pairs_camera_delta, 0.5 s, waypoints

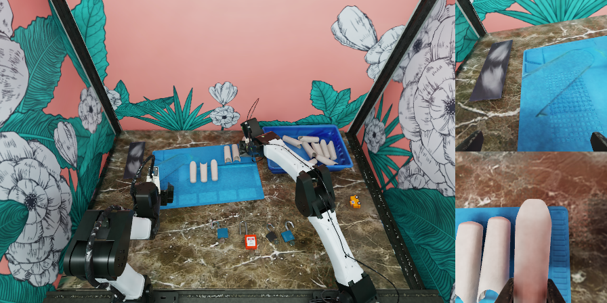R 82 -2 1089, -16 11 98, 99 0 16, 26. L -275 126 943, -18 -41 89, 98 5 22, 96. Camera 891, 1 -64 -77

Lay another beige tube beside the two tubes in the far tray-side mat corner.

R: position x=+0 y=+21 z=+21 rotation rx=-1.9 ry=+0.4 rz=-1.8 grip=-17 | L: position x=+0 y=+0 z=+0
